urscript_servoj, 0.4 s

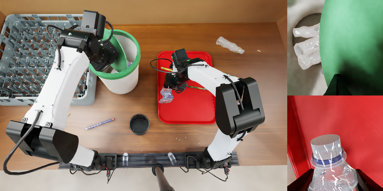R joints 16 115 72 -41 -13 24, 351 -104 28, 3 26 -96, -14 -95 -27, 47. L joints -10 100 97 -65 4 -47, 394 156 230, 35 -15 -92, 54 -77 33, 0. Camera 63 30 785, 31 0 -95, -2 -100 0
servoj([0.2736, 2.0038, 1.2565, -0.7090, -0.2295, 0.4246]) # right
rq_move(129) # right
servoj([-0.1766, 1.7512, 1.6975, -1.1361, 0.0695, -0.8168]) # left
rq_move(255) # left

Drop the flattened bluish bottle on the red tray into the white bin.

servoj([0.2541, 1.9188, 1.2909, -0.7905, -0.2383, 0.3950]) # right
rq_move(249) # right
